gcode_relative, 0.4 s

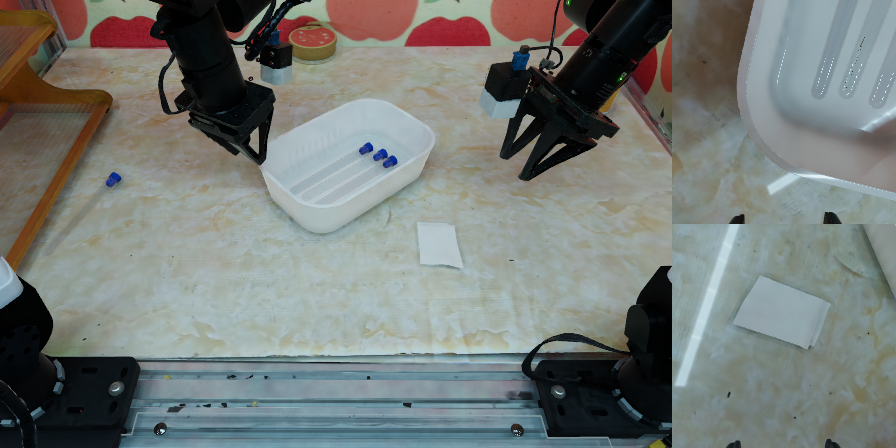R 236 -214 125, -14 44 -88, 95 30 0, 38. L 277 116 106, 14 -14 -98, -55 -83 4, 36. Camera -198 2 483, 68 0 -74, 0 -100 0

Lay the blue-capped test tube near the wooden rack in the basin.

T1 G91 G1 X0.0 Y0.0 Z0.0 A0.0 B0.0 C0.0 S38.3
T2 G91 G1 X-4.9 Y47.5 Z-2.0 A1.0 B-0.9 C3.2 S36.3
